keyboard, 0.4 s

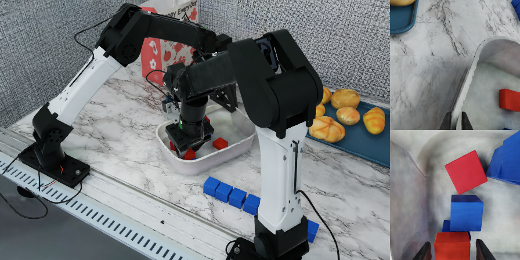R -20 601 641, -11 98 18, 84 0 54, 44. L 113 594 817, 51 63 -59, -57 -26 -78, 11. Camera 658, 0 64 77, 100 0 0

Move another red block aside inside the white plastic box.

R> x3 L> x9
